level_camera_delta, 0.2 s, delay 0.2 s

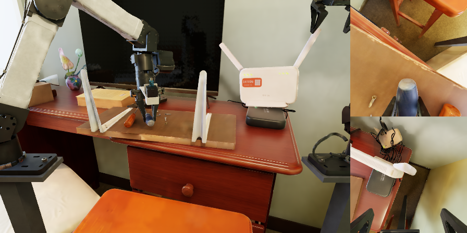R 463 -21 676, 1 89 45, 100 0 -3, 95. L -84 234 615, 8 96 -27, -96 0 -26, 27. Camera 289, 0 35 94, 100 1 0

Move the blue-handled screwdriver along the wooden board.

R500500500 L500511495494500499473
